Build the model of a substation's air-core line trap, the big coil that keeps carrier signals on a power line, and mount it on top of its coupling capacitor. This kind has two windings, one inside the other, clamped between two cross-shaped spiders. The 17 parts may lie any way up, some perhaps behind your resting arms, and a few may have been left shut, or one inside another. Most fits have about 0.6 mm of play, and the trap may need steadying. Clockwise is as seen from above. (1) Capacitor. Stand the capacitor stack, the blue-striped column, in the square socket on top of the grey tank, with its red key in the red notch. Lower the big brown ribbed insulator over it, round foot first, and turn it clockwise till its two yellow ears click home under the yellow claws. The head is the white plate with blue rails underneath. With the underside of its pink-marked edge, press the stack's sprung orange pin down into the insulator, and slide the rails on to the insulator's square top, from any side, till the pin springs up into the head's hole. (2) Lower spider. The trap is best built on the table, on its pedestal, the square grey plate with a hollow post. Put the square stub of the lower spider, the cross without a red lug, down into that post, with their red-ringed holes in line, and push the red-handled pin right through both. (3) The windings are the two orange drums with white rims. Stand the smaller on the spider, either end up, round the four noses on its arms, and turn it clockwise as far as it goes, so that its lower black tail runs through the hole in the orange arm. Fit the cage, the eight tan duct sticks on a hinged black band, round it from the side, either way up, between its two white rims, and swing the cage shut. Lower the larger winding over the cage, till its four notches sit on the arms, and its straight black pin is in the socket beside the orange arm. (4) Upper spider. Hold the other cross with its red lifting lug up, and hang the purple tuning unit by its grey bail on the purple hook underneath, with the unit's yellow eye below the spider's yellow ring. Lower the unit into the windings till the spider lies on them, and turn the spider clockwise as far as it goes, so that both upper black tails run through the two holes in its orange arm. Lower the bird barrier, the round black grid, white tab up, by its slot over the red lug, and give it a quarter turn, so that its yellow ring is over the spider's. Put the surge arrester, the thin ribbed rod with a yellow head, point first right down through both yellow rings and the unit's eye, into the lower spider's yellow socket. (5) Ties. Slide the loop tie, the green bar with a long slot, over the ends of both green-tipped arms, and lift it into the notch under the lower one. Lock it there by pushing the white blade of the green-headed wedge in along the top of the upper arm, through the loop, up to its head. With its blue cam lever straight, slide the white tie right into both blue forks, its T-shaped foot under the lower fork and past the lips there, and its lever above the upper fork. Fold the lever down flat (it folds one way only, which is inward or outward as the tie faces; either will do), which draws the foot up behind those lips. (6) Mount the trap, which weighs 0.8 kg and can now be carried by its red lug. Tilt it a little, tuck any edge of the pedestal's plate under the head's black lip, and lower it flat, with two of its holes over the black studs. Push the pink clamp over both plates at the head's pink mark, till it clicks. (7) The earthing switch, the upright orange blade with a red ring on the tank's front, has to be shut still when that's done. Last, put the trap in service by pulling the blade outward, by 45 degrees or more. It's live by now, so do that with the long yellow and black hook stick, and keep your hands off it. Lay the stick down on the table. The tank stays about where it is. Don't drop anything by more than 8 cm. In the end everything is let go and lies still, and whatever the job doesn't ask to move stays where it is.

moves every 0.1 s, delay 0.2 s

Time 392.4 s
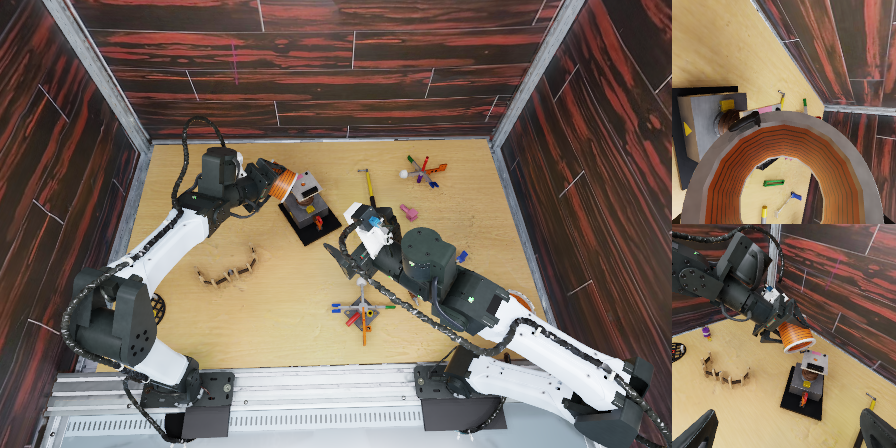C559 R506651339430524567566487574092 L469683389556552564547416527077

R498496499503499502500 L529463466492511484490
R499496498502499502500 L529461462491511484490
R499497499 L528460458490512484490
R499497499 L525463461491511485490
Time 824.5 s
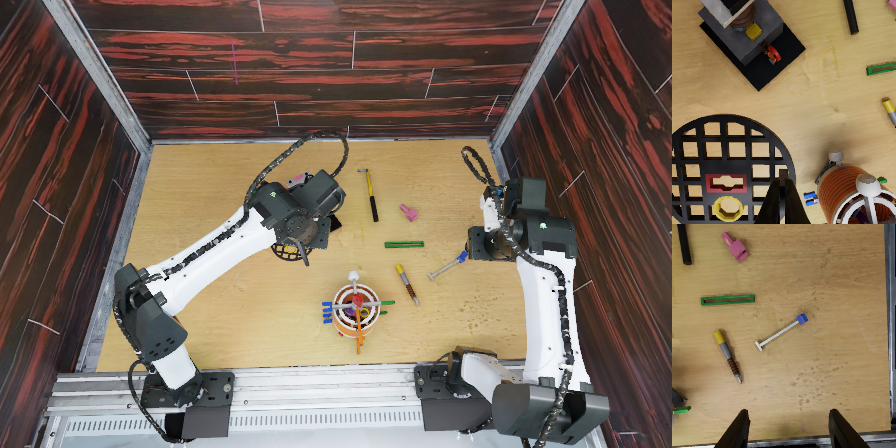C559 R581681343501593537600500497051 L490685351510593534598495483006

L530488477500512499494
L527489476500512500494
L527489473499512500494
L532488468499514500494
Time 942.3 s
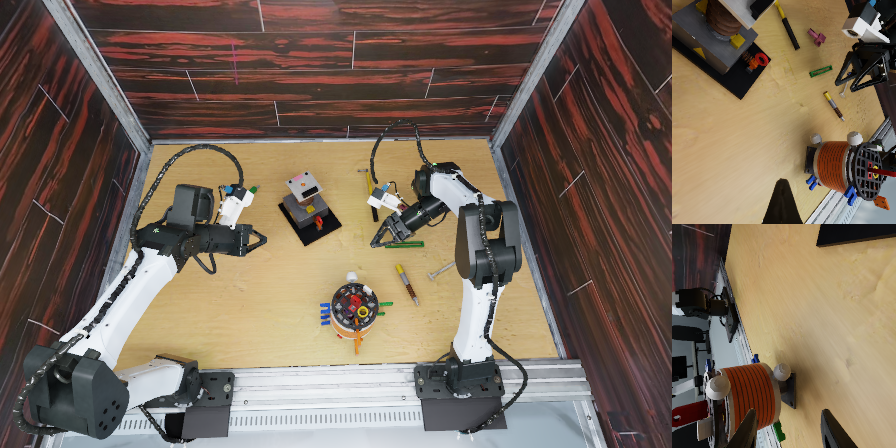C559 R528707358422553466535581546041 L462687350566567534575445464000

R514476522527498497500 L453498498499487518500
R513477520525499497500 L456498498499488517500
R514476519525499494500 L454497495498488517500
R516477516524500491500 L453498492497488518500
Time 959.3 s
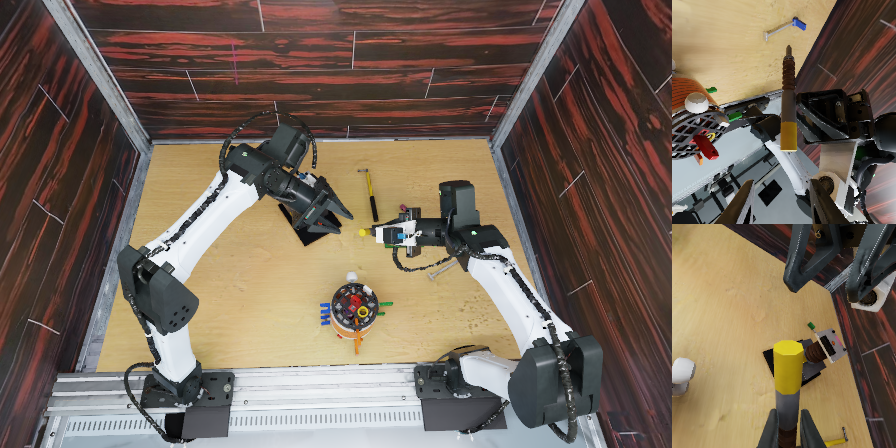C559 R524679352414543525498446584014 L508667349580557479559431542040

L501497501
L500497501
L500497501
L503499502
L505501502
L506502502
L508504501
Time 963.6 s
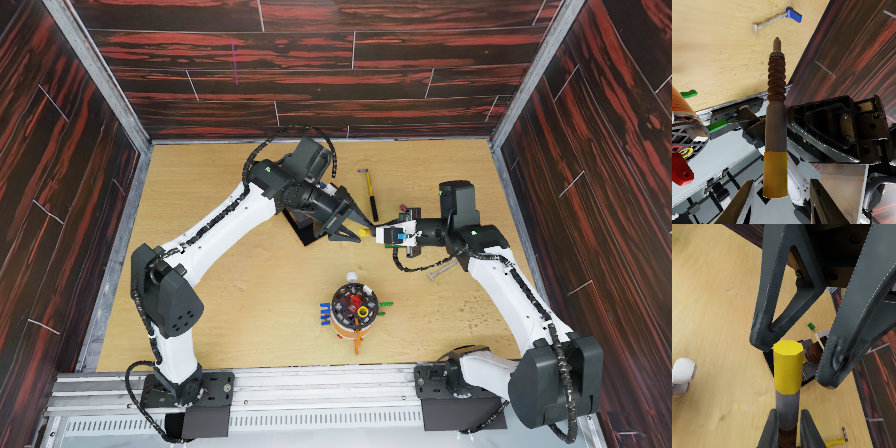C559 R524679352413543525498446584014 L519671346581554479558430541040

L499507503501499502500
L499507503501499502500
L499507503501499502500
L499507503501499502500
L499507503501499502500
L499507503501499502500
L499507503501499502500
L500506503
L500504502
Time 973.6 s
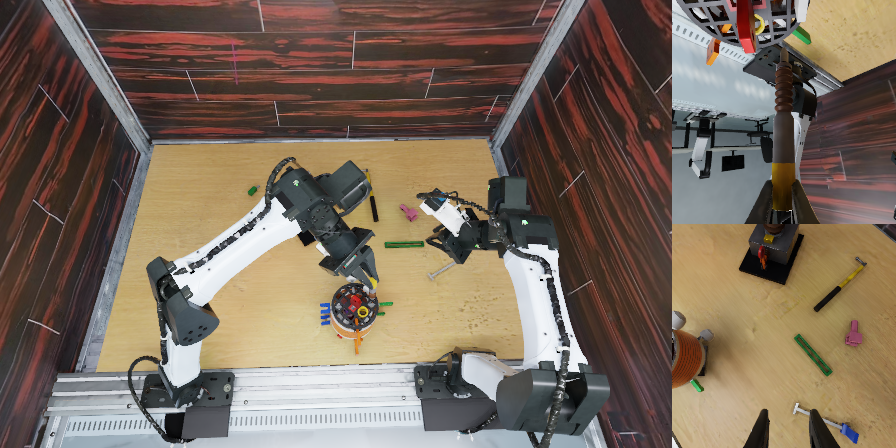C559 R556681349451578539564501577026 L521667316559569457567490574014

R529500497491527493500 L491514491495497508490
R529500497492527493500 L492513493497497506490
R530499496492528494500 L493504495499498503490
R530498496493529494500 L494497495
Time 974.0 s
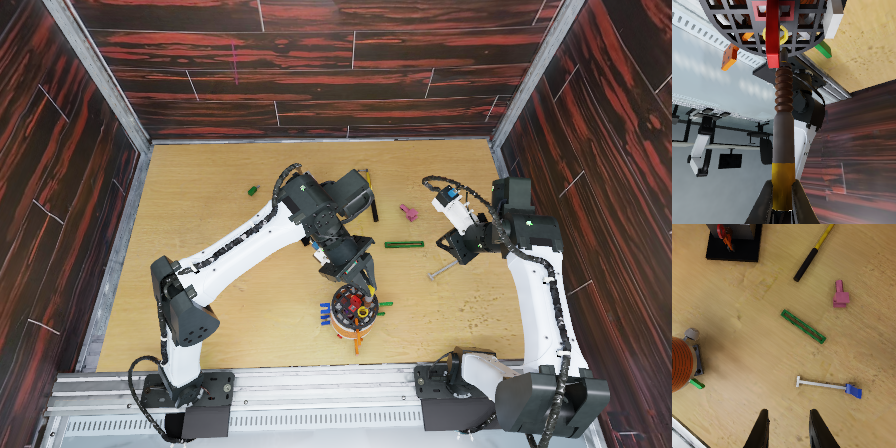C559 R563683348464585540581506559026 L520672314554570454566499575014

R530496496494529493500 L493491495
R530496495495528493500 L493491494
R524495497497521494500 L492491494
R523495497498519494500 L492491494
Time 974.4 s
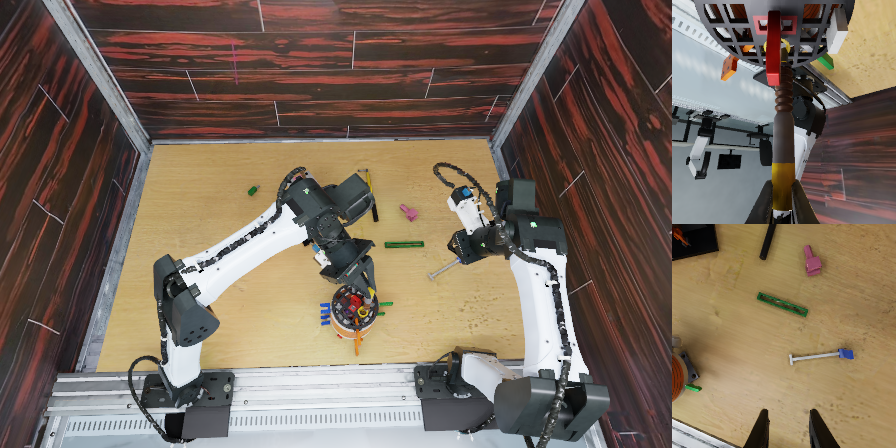C559 R570684346478589539593508535026 L521674314554570454565500576014

R521494498499518494500 L492491494
R520493498499517494500 L492491494
R517493500500513494500 L492490494
R516492500501512494500 L493491494
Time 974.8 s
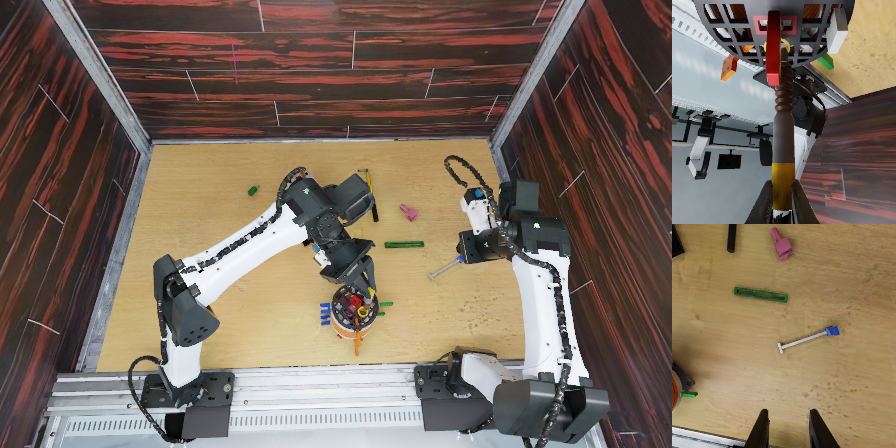C559 R574684344487592537598507517026 L520674314554570454565500576014

R516493500501511495500 L495495495
R516492500501512494500 L496499496
R514492501502509495500 L496500497
R513491502502508495500 L496500497
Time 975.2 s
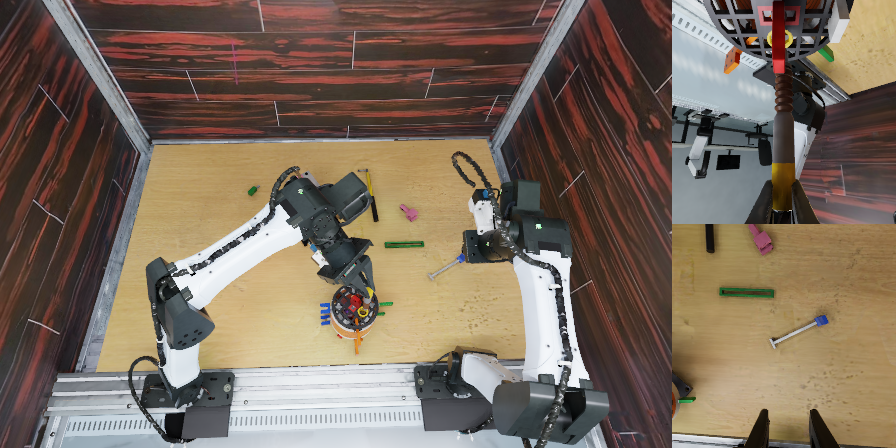C559 R577684342493593536600505506026 L520672313555570455565498576014

R512491501502508495500 L496500497
R511491502502506495500 L496500497
R510492503502504495500 L496500497
R509493503502503495500 L496500497
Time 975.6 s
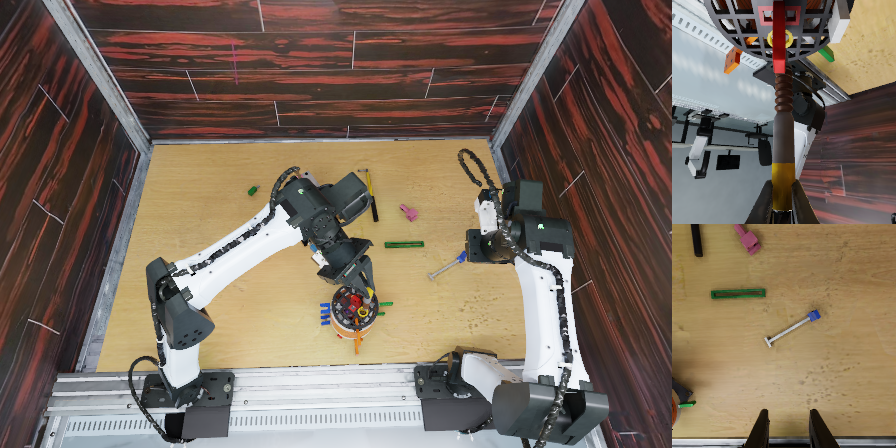C559 R579683342496593535600505499026 L520672313555570455565498576014

R508493504502502495500 L496500497
R508494504503502495500 L497500498
R507493504503501496500 L498499498
R507494505503501496500 L498499499
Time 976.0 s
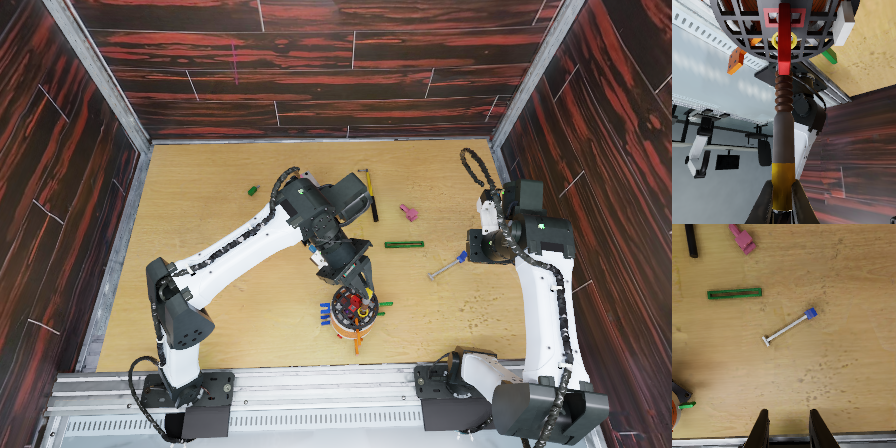C559 R579683341497594535600504497026 L519672313554571455565500576014

R507494505503501496500
R507494505503501496500
R507494505503501496500
R507494505503501496500
R506494505503501496500
R505495504502500497500
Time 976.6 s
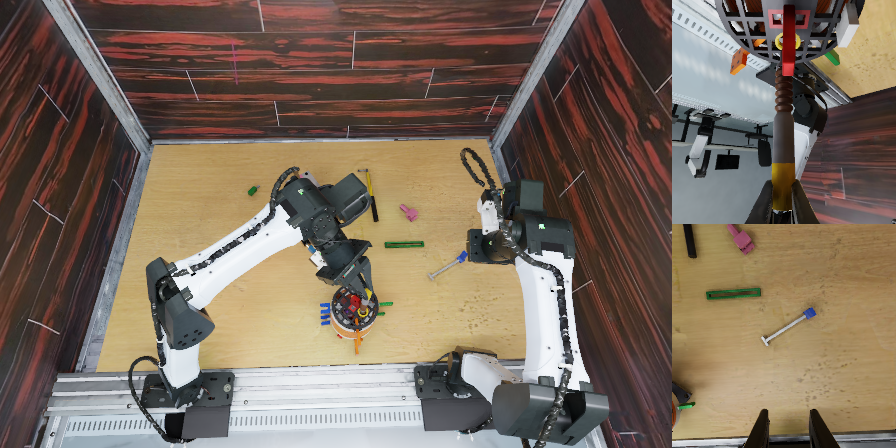C559 R579683341498594535600504497026 L519672313554571454564500576014

R503496504502500498500
R502497503
R502498503
R502498503
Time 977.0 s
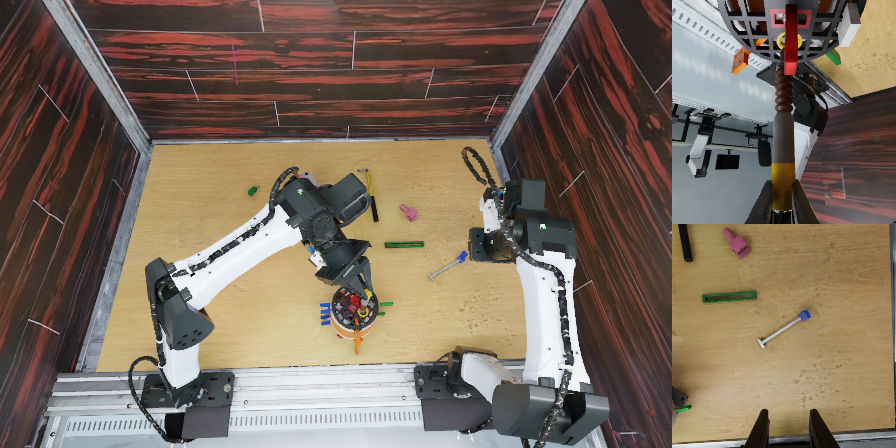C559 R580682342500593536600502496026 L519672313554571454564501576014

R502499503
R501498503
R501499503
R501499503
R501499503
R501498503
R501499503
R501499503
R501498503 L501502501500499499490
R501499503 L501504503
R501499503 L501506503499498499490
R501499503 L502508503
R501499503 L503509502
R501499503 L503507503
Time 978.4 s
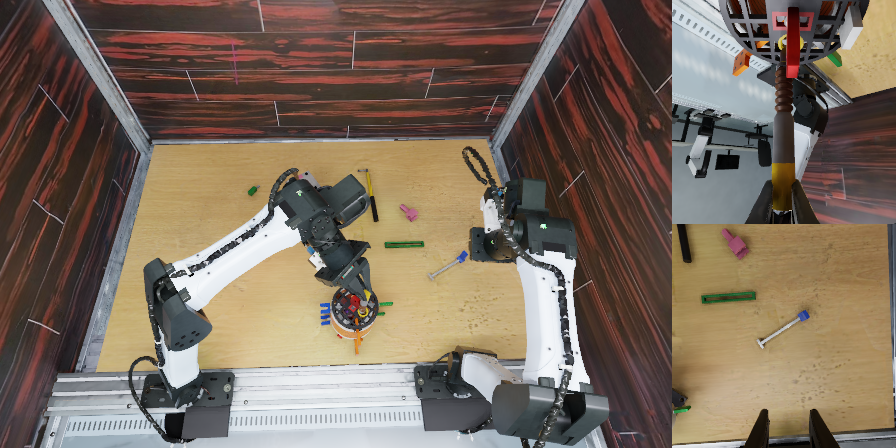C559 R581682342500593536600502496026 L518673312554571454564501577014

R500499502 L503506503
L503506502
L502506502
L502506502
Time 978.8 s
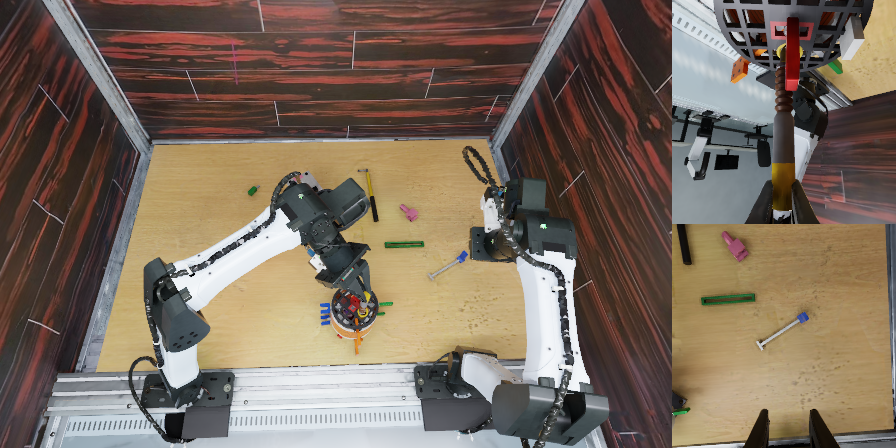C559 R581681342500593537600501495026 L519675313554571454564501577014

L502504501
L502502502
L502500502
L502500501
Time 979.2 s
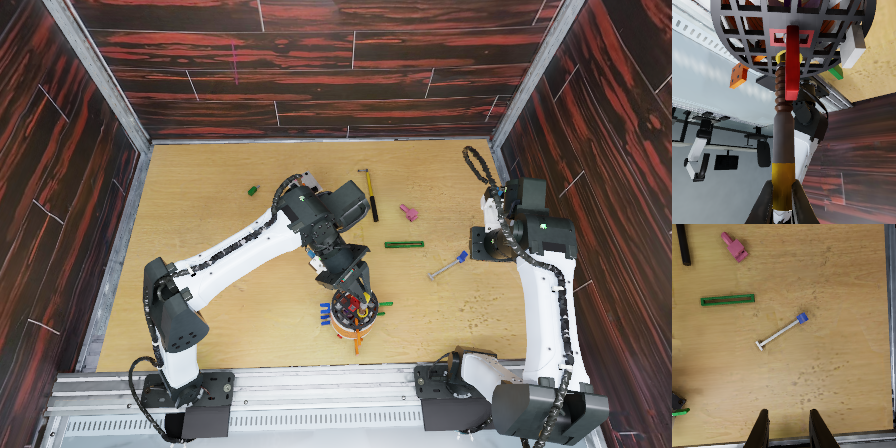C559 R581681342501593537600501495026 L519677313554571454564501577014

L502500501
L502500501
hold
hold
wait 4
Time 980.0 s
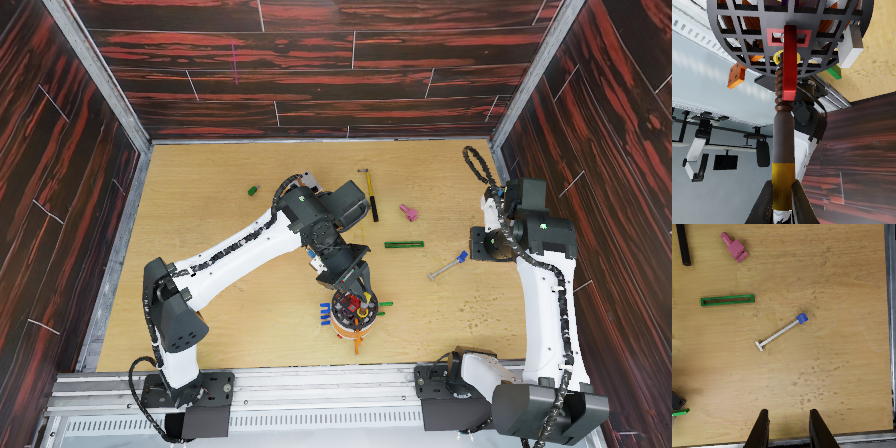C559 R581681343501593537600501495026 L519677313554571455564500577014

hold
hold
L500499500
L499499500
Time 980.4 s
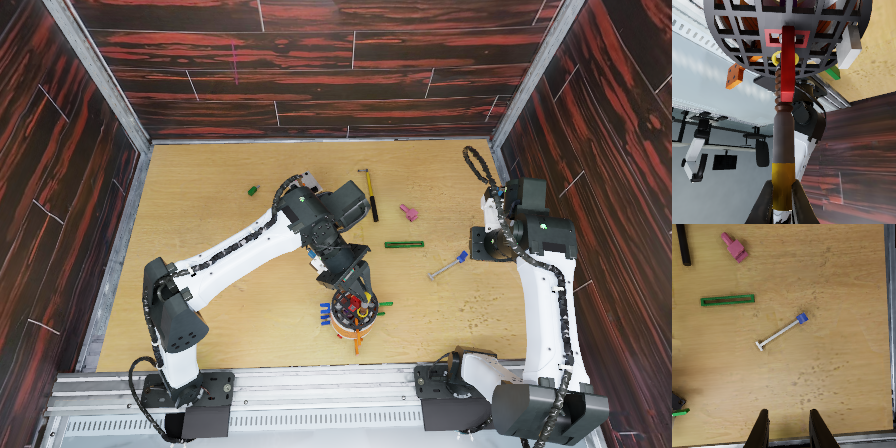C559 R581681342501593537600501495026 L519677313555571455563500577014

L499500501500499499490
hold
hold
hold
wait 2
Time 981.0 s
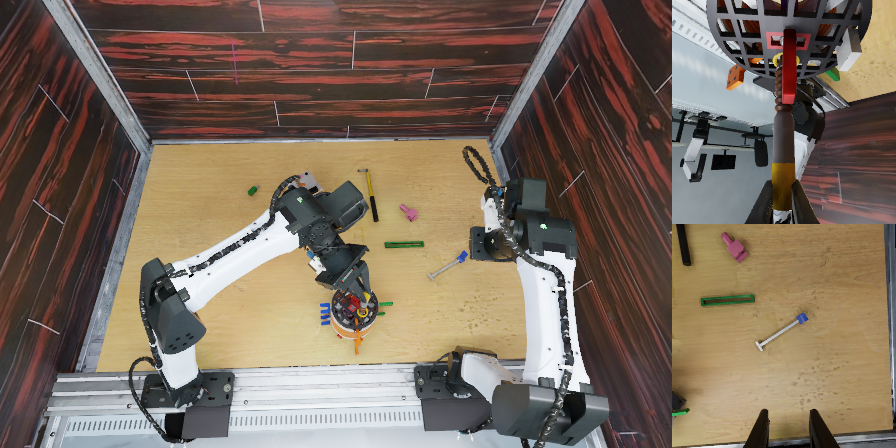C559 R581681342501593537600501495026 L519677313555570456563500578014

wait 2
L500502499
L500504499
L500506499
L501506500
L501506500
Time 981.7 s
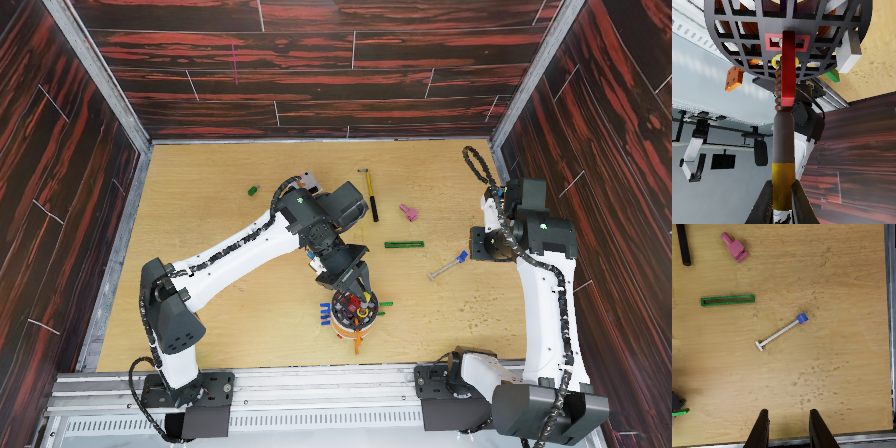C559 R581681342501593537600501496026 L519678313555570455562500578014

L501506500
L500506499
L501505499
L500506499
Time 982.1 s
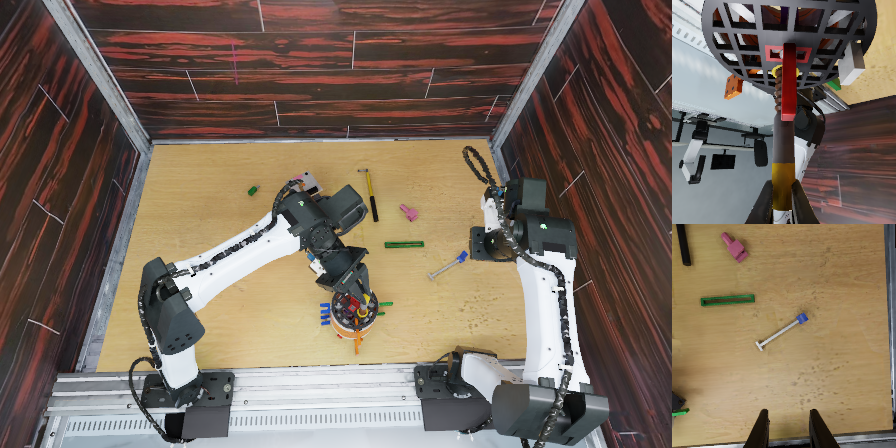C559 R581681342501593537600501496026 L519680313555570455562500578014

L501508498500501501490
L501507498
L501508498
L501511498
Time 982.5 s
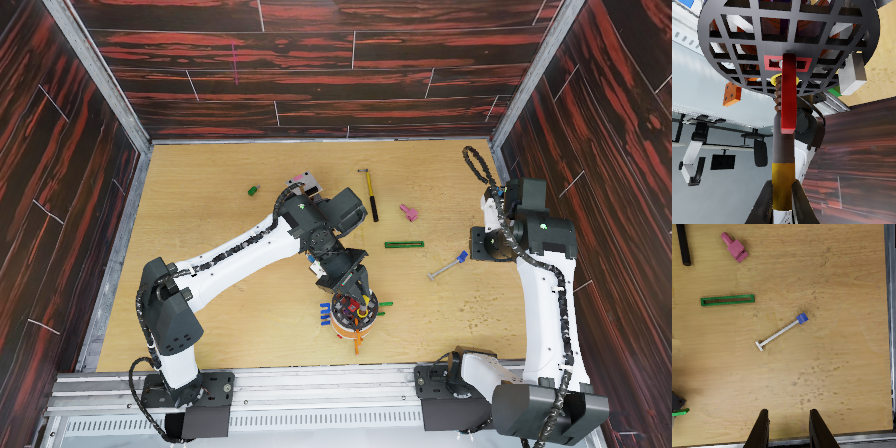C559 R581681342501593537600501496026 L519682313556570455562500578014

L501510498
L501509498
L501510498
L501509498
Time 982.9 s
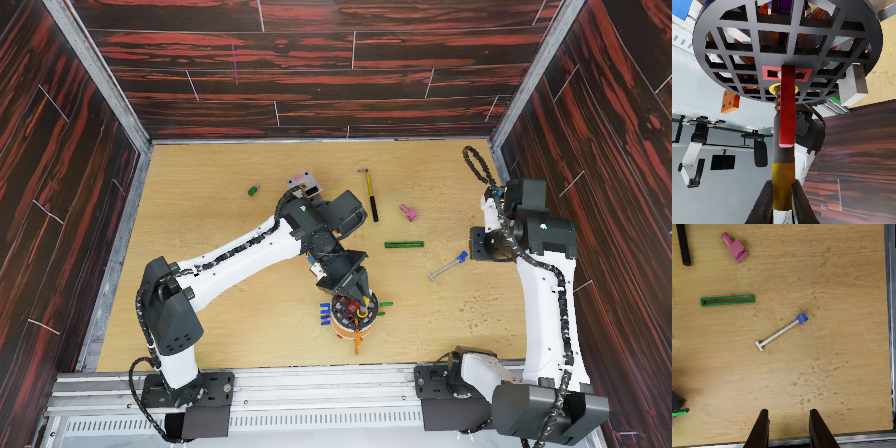C559 R581681342501593537600501496026 L519684313556570455562500578014

L501509497
L500510497
L500509498
L500509498
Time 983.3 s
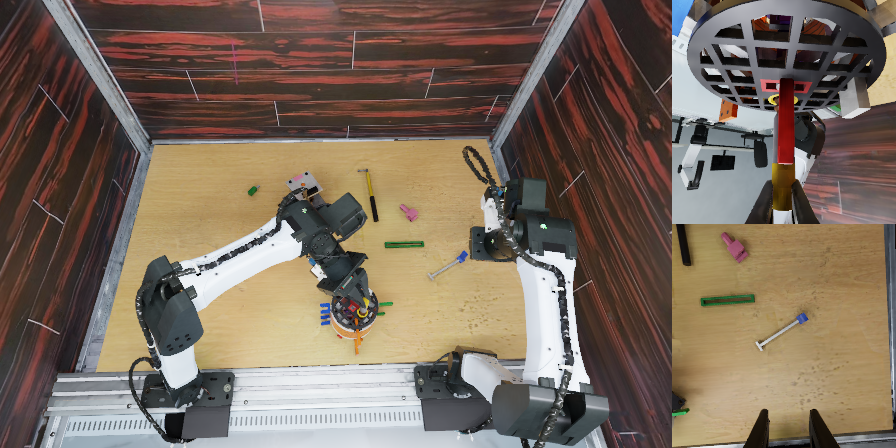C559 R581681342501593537600501496026 L519687313556570455562500578014

L500509498
L500508497
L500507497
L500508497
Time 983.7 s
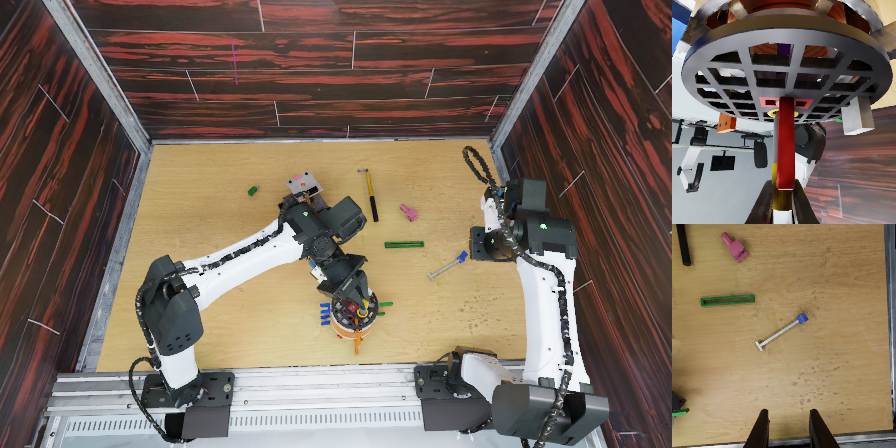C559 R581681342501593537600501496026 L519689313555570455562500578014

L500507498
L500506498
L500505498
L500506497
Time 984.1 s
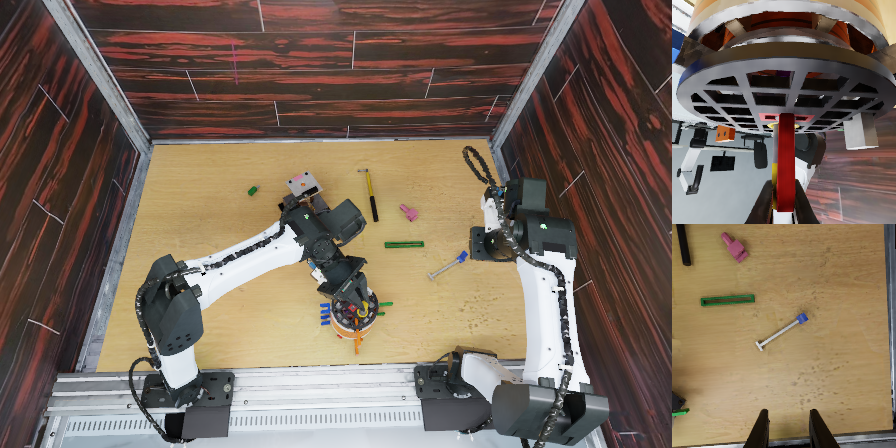C559 R581681342501593537600501496026 L519692313555570455562500578014

L500506497
L500506497
L500506498
L500506498
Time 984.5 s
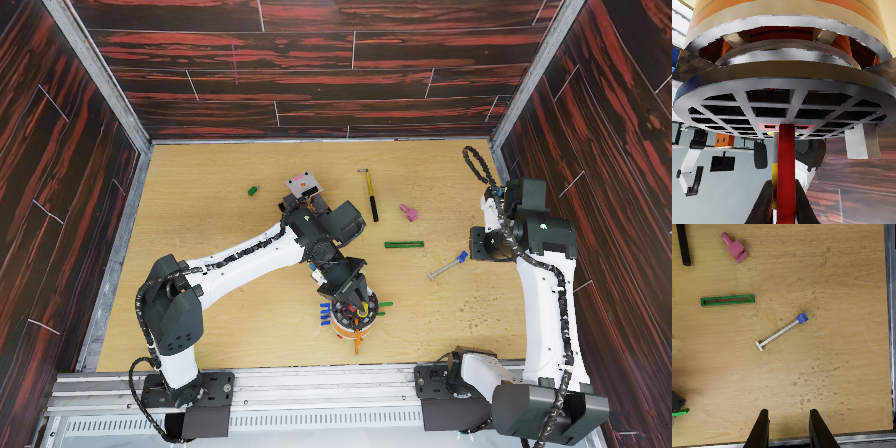C559 R581681342501593537600501496026 L519693313555570455562500578014

L500506499
L500507500
L500507499
L500508499
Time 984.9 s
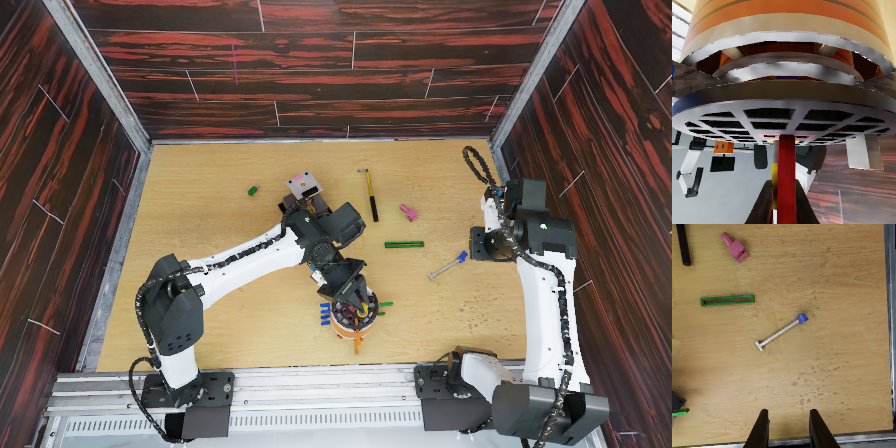C559 R581681342501593537600501496026 L519694313556570455562500578014

L500508499
L500507499
L500506499
L500506499
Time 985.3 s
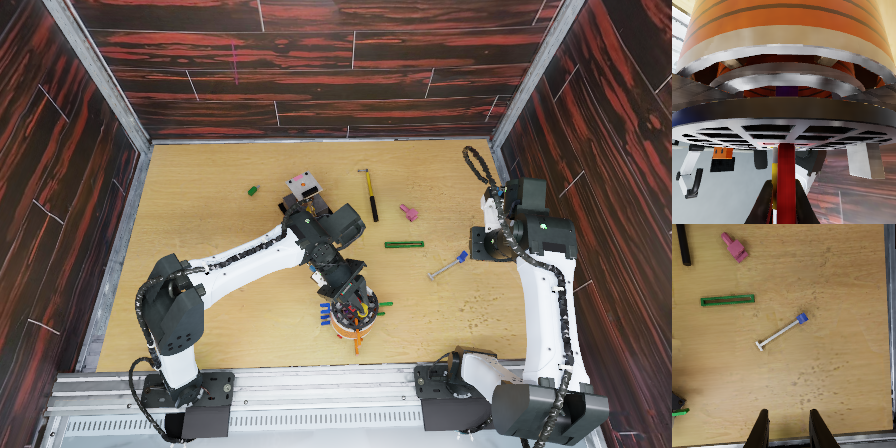C559 R581681342501593537600501496026 L519695313556570455562500578014

L500506499
L500507499
L500506499
L500506499
L500505499
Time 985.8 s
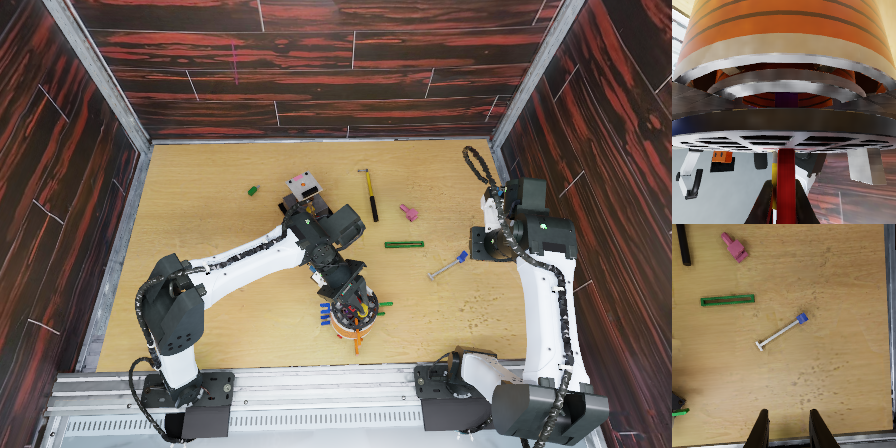C559 R581681342501593537600501496026 L519696313556570455562500578014

L500505499
L500505499
L500505499
L500505499
L500505499
L499505499
L500505499
L499505499
L499505499
L499505499
L499505499
L499505499
L499504500
L499504500
L499503500
L500503500
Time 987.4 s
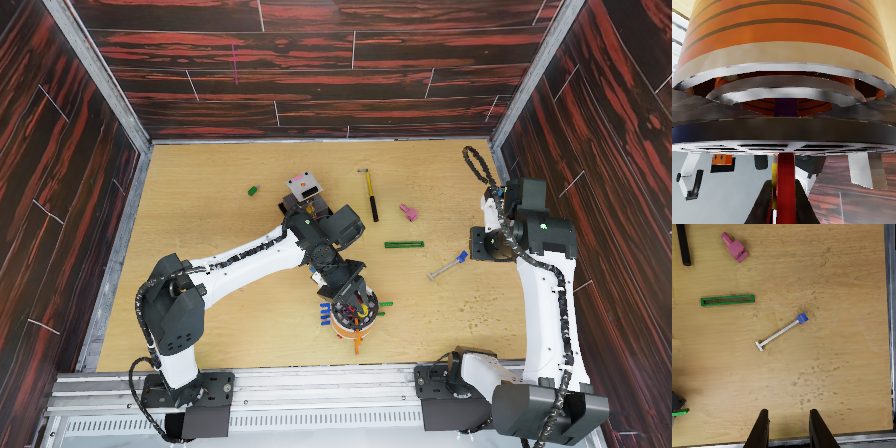C559 R581681342501593537600501496026 L519696313556570456563500578014

L500503500
L500503500
L500503500
L499503500
L499503500
L500503500
L499500500
L499497500
L499499499
L499501498501500501490
L499501499
L498501500501499499490
L498501500500499499490
L498500501499500499490
L499498501498500501490
L499498500498500502490
L500499498499500503490
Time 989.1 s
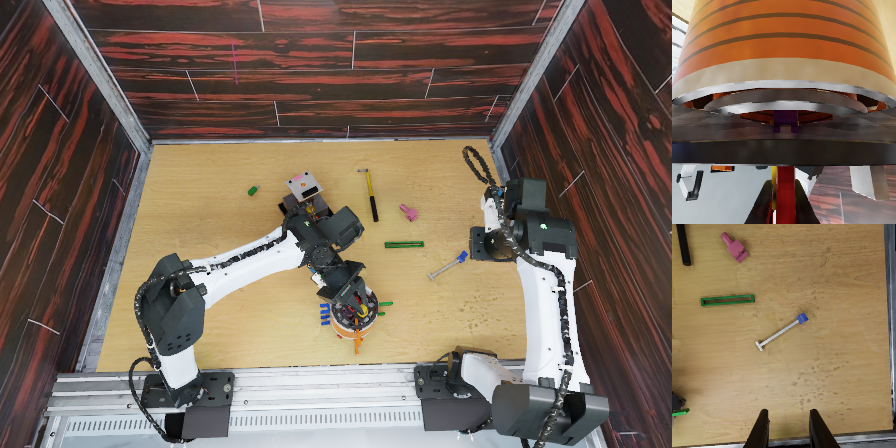C559 R581681342501593537600501496026 L519697313556570456563499578015

L501499497499500504490
L500499497500500503490
L500499498501500503490
L499499499
L499499500501499501490
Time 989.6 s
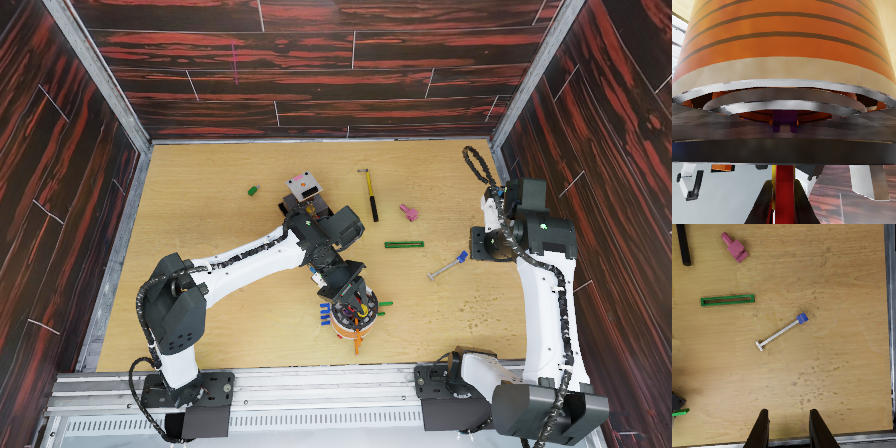C559 R581681342501593537600501496026 L519697313556570455563500578015

hold
L499500500
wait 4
L497497496498500501490
L495494493496500501490
L496494493496500501516
L496495493496500501516
L496495493497500501513
L498493495
L499491496
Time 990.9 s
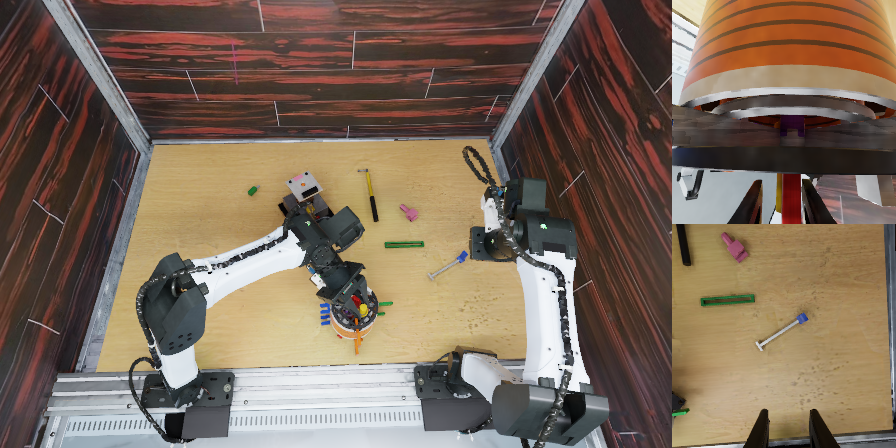C559 R581681342501593537600501496026 L518698313555570454563502578029

L500491497
L496487500
L493483503
L487475508
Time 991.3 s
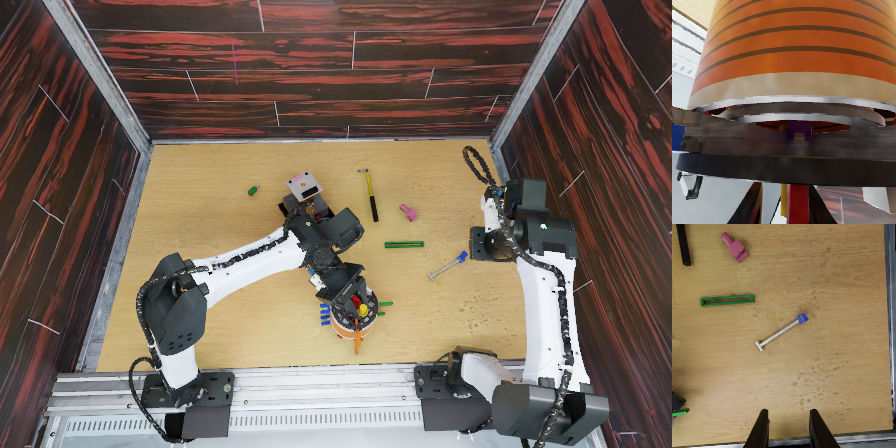C559 R581681342501593537600501496026 L518698312554570454563503578029

L483467512
L486468510
L492474504500502496500
L496480498500502496500
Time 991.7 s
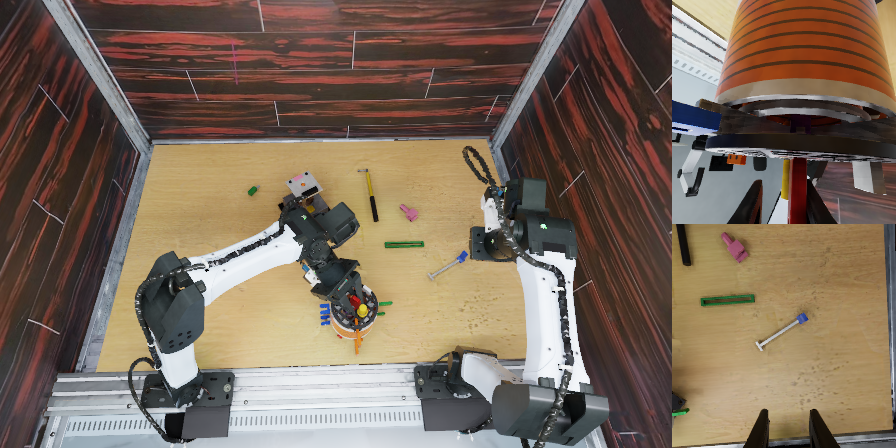C559 R581681342501593537600501496026 L514696315553571454561505579029

L499482498500502496500
L501481499501502495500
L502481499501502495500
L502482499501501495500
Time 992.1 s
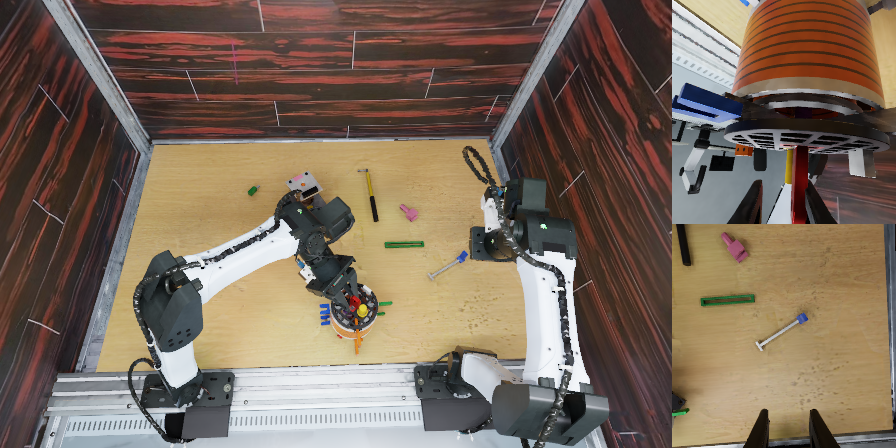C559 R581681342501593537600501496026 L512695315552572453562507578029

L502482500501501495500
L502482500501501495500
L502482500501501495500
L502482500501501495500
L502482500501501495500
L502482500501501495500
L502484499500501495500
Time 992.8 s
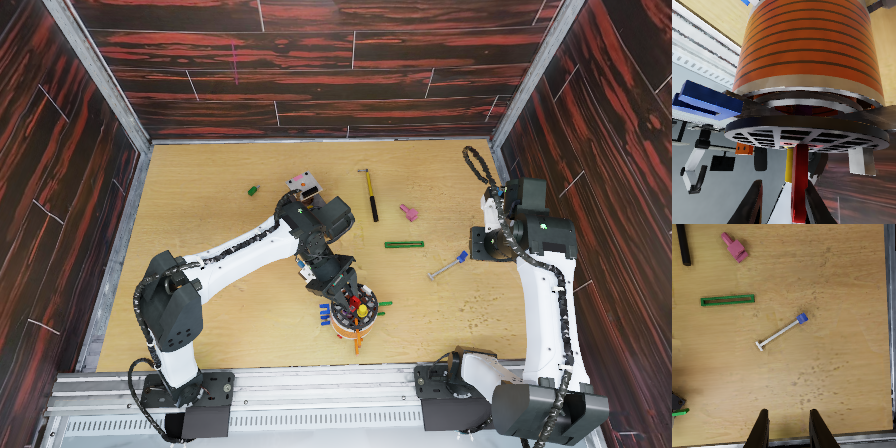C559 R581681342501593537600501496026 L512694315552572453562506578029

L501488499500501496500
L501495500
L501498501
hold
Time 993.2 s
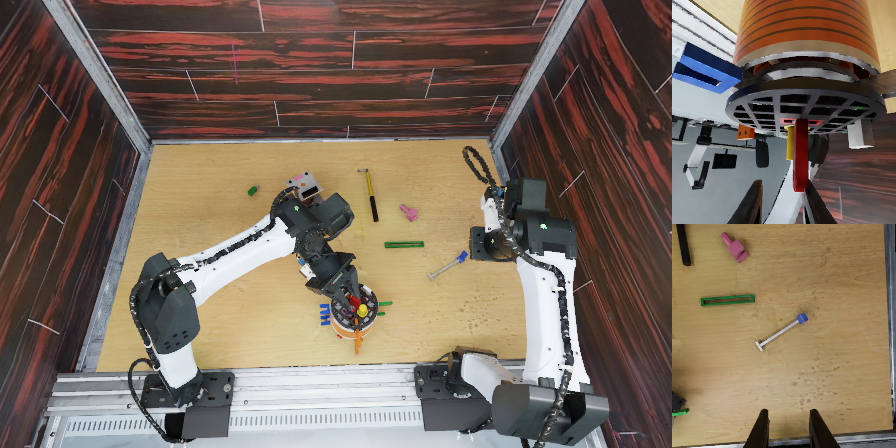C559 R581681342501593537600501496026 L513690315554570453563504578029

hold
hold
hold
hold
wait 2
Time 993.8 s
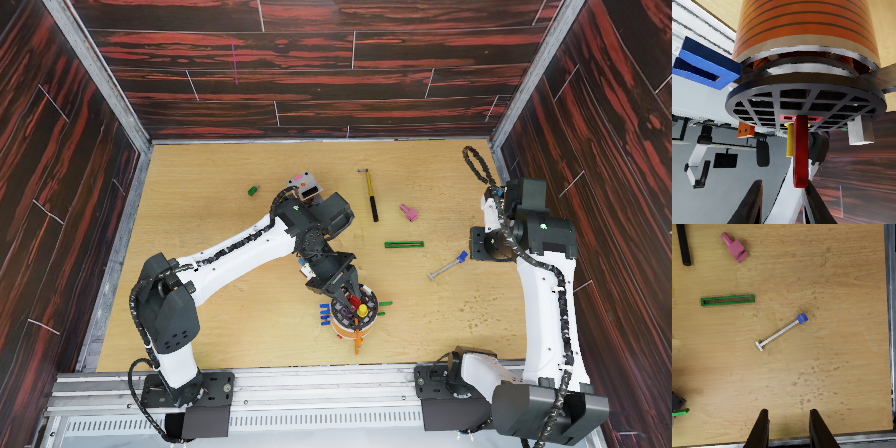C559 R581681342501593537600501496026 L513690315554570453563503577029

L500502501
L500502501
L500502501
L493501502500500502500
L487500503501499504500
L485499506503500503500
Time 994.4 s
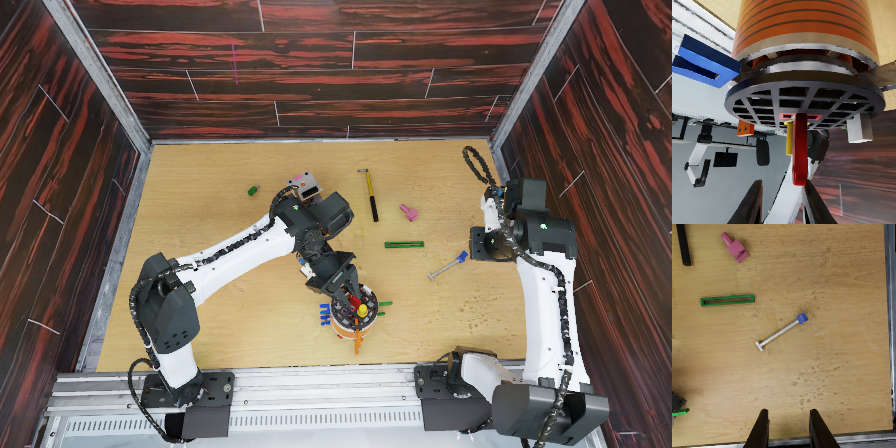C559 R581681342501593537600501496026 L513690315555569453563503577029

L486497508505500501500
R490494501499496500508 L482496514509501500500
R480489502499492500508 L478495520513502499500
R467487501498487500505 L473496526518503499500
